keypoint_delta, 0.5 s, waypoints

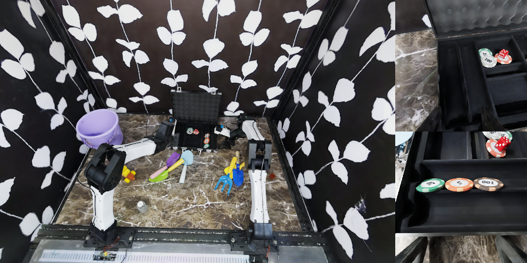R 148 857 639, -72 70 6, 10 2 100, 84. L -125 790 625, 17 66 73, 97 1 -24, 49. Camera 875, 1 77 64, 100 -2 0

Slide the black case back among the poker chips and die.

R462495503498505509512500517 L500500500504500499496500501
